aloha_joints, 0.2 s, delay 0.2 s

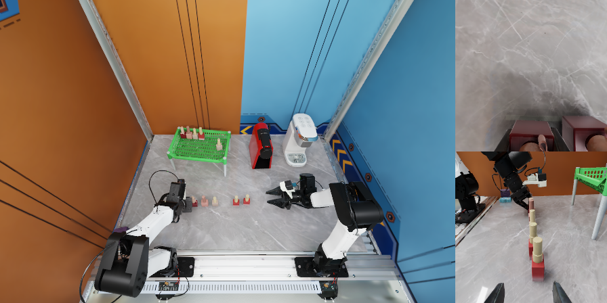R joints 4 103 32 26 -84 -43, 264 -121 97, 1 100 -8, 100 -1 -3, 42. L joints -8 69 26 -17 -4 -9, 265 282 28, 49 1 -87, 2 -100 0, 32. Camera -124 66 892, 64 0 -77, 0 -100 -1
[-0.144, 1.206, 0.459, -0.301, -0.076, -0.151, 0.34, 0.066, 1.790, 0.550, 0.462, -1.463, -0.758, 0.45]

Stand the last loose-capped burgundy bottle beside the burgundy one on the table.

[-0.142, 1.211, 0.419, -0.226, -0.087, -0.143, 0.00, 0.066, 1.790, 0.550, 0.462, -1.463, -0.758, 0.44]
